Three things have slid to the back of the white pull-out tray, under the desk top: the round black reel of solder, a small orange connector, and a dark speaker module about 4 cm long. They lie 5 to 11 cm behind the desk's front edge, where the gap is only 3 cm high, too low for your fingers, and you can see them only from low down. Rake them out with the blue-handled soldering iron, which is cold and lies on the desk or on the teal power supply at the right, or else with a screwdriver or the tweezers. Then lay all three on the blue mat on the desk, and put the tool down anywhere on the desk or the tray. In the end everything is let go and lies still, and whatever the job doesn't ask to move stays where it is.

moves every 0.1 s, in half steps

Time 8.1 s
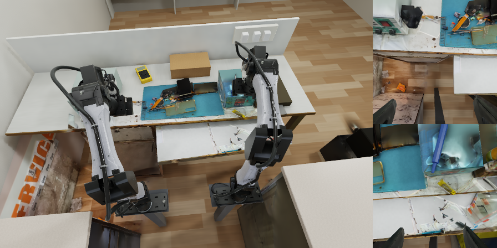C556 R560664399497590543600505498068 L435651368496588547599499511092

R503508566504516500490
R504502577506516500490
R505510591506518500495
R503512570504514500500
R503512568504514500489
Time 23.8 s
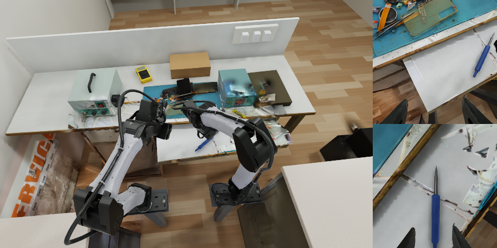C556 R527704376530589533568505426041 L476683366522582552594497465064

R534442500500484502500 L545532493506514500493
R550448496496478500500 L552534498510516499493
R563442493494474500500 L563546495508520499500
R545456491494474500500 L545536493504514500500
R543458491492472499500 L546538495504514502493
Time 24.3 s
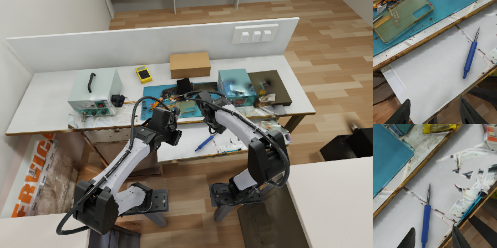C556 R538694376528589537574504433041 L488690365530579553588498452055

R547458491490470499500 L552544500506516500493
R559450492492468499500 L562554496504520502500
R541458493496470502500 L544546495502514502500
R539458491494468502500 L546544495504514502493
R543458489492466501500 L552544498506516500493
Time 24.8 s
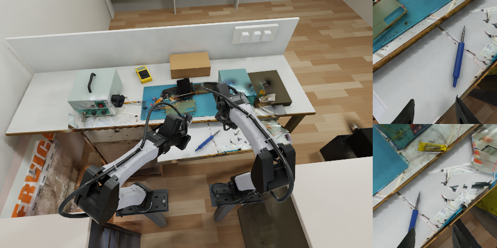C556 R550685377525589538582501443041 L500699365538577552581499441046

R553450492494464502500 L561554494504520502500
R535460492496466504500 L543546493502516504500
R531460492496462504500 L543546493504516504494
R533462492496460504500 L550548496506518502494
R543454493500458502500 L559562494506522502500
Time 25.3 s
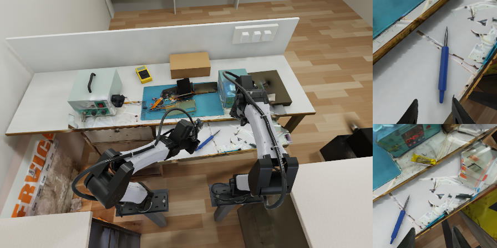C556 R563676377520590540589500455041 L512708365545574549573500432039

R525462494500462504500 L541552491504516504500
R525460494502456504500 L521554491502510506500
R532456494504450504500 L510554495504506502500
R528460496504454504500 L504552496502506504500
R520464499504452504500 L497538492500504506500
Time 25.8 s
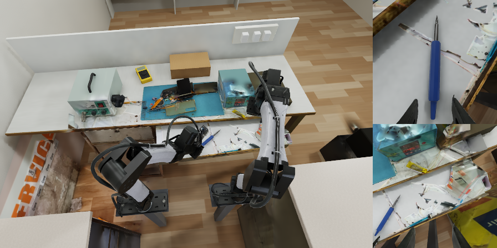C556 R574667376515588545596498472041 L516719364547575547570501428039

R514472501502452506500 L500512496
R516476505501456508500
R508482507503458508500
R502486506503464508500
R496488506503468508500
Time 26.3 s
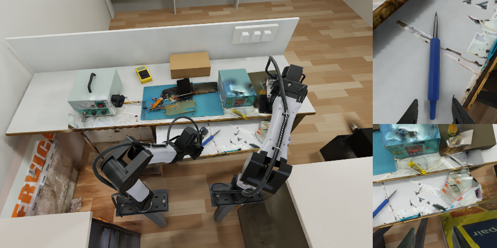C556 R581661376506588548600498491041 L516720364547575547569502428039

R496490506503474508500
R496492506503478510500
R496492504503480510500
R496494504503480510500
R496494506503482510500
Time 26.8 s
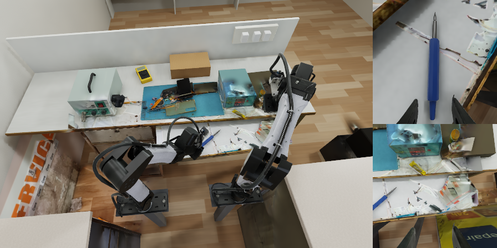C556 R584659376502587549600498500041 L516720364547575547569503427039

R492498505501486510500
R488500505501488510500
R484502503501492510500
R486502503501494510500
R486504503501494510500
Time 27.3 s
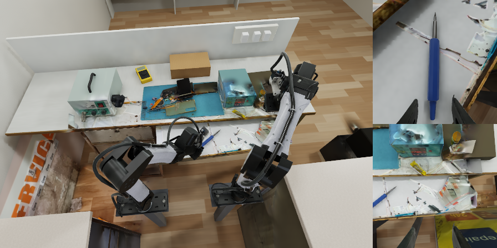C556 R584658376500587550600498504041 L516720364547575547569503427039

R486502503501494510500
R488502503501496510500
R492502501502498506500
R496500502
hold
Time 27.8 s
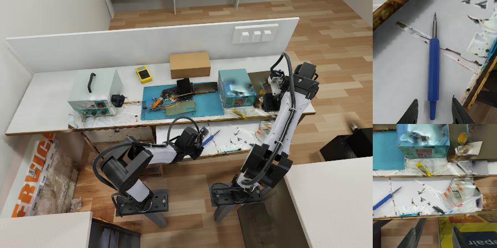C556 R582659377496586550600502506041 L516720364547575547569503427039

hold
hold
hold
L507512509500502500490
L513520517500504500490
L515524519498506502495
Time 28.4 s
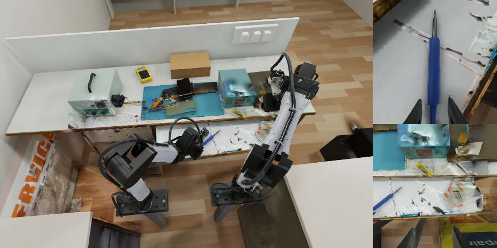C556 R582658377495586550600502506041 L516724364546576547568503427029

L517514521
L520494522502504496500
L519488521505504492500
L517490517505504492500
L513498515502502494500
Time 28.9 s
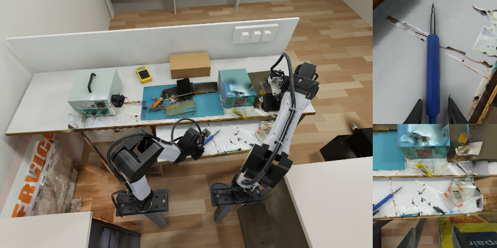C556 R582658377495586550600502506041 L518727366546576546567504426029

L509506511
L507506509
L506504506
L504500504
hold
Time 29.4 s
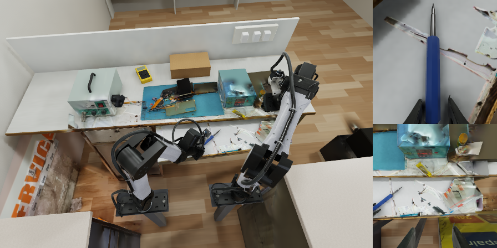C556 R583658377496586550600502506041 L519728367547575547567505426029

hold
hold
hold
hold
hold
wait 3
